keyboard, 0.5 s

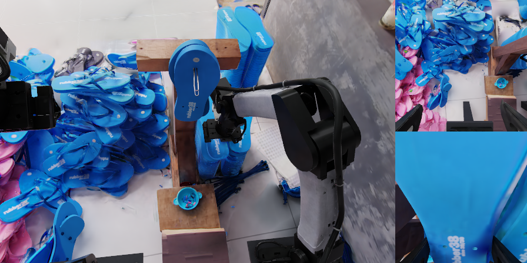R 104 742 364, -11 99 7, 99 10 14, 70. L -268 371 222, -5 89 45, 99 -1 12, 92. Camera 951, 5 88 46, 100 -5 0

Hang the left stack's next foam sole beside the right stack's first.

R> d33 r48 s12 i16 e5 j6 x40
